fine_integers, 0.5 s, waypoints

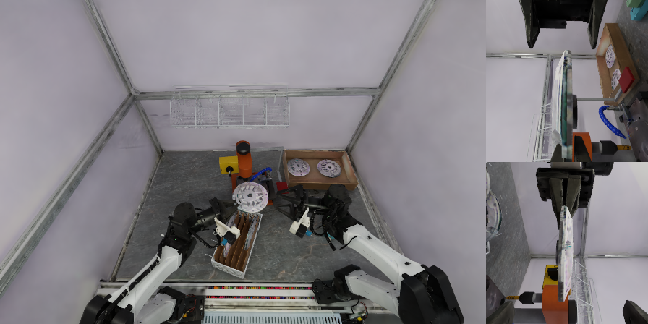R 250 -94 267, 27 96 0, 0 0 100, 87. L 258 54 261, 38 -93 -2, -2 2 -100, 6. Camera -93 58 882, 66 -5 -75, -10 -99 -2
24990,-9445,26718,2766,20804,20727,8669,25843,5379,26054,-4130,20344,-19951,581

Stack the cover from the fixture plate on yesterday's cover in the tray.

25075,-9445,26608,2914,20848,20693,8770,25794,5400,26271,-4085,20275,-19989,0
